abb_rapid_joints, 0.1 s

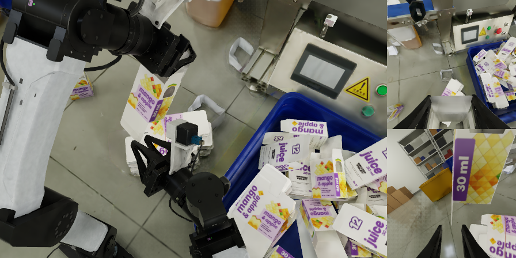R joints 59 95 50 43 -22 30, 204 230 246, 17 99 -2, 84 -15 -52, 32. L joints 13 88 121 -82 18 17, 340 245 388, 68 -15 -72, -19 -98 3, 63. Camera 59 -5 802, 37 28 -89, 61 -79 0
T_ROB_R: MoveAbsJ [58.7,94.6,50.2,43.0,-22.1,30.2], vmax, fine, tool0;
T_ROB_R: g_MoveTo 32.0;
T_ROB_L: MoveAbsJ [13.3,88.0,120.8,-82.0,17.9,16.6], vmax, fine, tool0;
T_ROB_L: g_MoveTo 63.1;

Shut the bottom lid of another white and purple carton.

T_ROB_R: MoveAbsJ [59.0,94.9,50.2,42.4,-21.5,30.4], vmax, fine, tool0;
T_ROB_R: g_MoveTo 31.2;
T_ROB_L: g_MoveTo 60.9;
